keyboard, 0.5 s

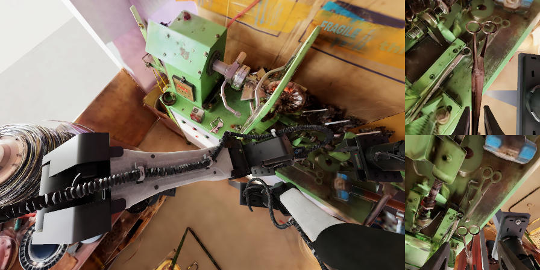R 381 403 35, 0 100 1, -4 1 -100, 56. L 206 468 49, 66 75 4, 9 -2 -100, 17. Camera 666, -5 96 29, 100 5 0

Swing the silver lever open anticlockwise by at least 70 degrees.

R> d21 f19 s34 k2 e8 l7 x24 L> a61 f2 s5 k5 j6 x6
